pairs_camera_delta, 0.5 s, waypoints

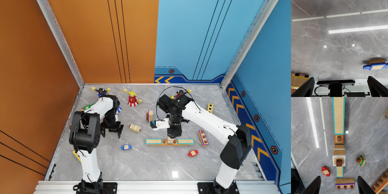R 140 185 796, 0 64 77, 1 -77 64, 62. L -199 231 880, -3 89 46, 100 7 -6, 87. Camera 883, 0 -64 -77

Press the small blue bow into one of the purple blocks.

R: position x=+19 y=-40 z=+6 rotation rx=+2.6 ry=+2.4 rz=+5.5 grip=+1 | L: position x=+20 y=-7 z=-12 rotation rx=+6.3 ry=-5.3 rz=-2.7 grip=+6
